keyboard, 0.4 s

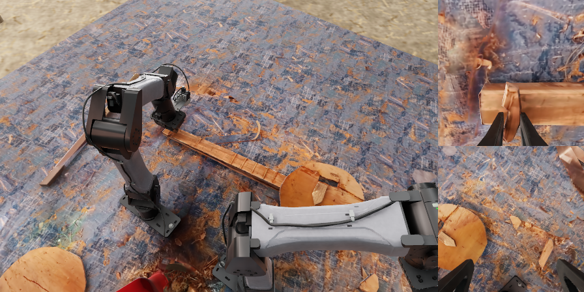R 359 553 134, 43 90 9, 15 2 -99, 92. L -158 792 627, 8 99 15, 87 0 -49, 19. Camera 844, 0 82 57, 100 0 0

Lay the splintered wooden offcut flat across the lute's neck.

L> r1 x19
